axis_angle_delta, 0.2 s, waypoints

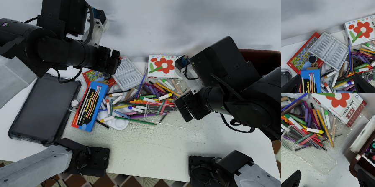R 202 -125 167, 36 8 -93, 58 -80 15, 93. L 303 155 197, 50 -15 -85, -26 -96 2, 88. Camera 50 2 557, 36 8 -93, 8 -100 -5

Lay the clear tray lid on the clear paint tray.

right position: -2.5 2.2 -4.4; rotation: -0.16 -0.28 0.95 27.2; gripper: 9.4
left position: 0.1 0.1 0.0; rotation: 0.59 -0.81 -0.06 1.7; gripper: 8.7
